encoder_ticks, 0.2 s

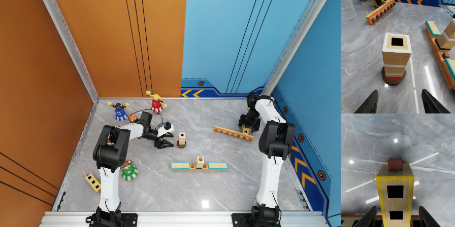R joints -8 138 122 -73 4 15, 463 -381 38, -1 -7 -100, -40 -92 7, 61. L joints -15 121 74 -21 60 58, 378 56 56, -4 -89 -46, -99 -1 10, 61. Camera -122 63 883, 64 0 -77, 0 -100 0
1959,3616,3437,1212,2096,2222,61,1882,3426,2891,1813,2735,2708,61

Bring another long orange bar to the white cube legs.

1958,3627,3442,1204,2095,2216,62,1891,3405,2895,1839,2777,2713,63
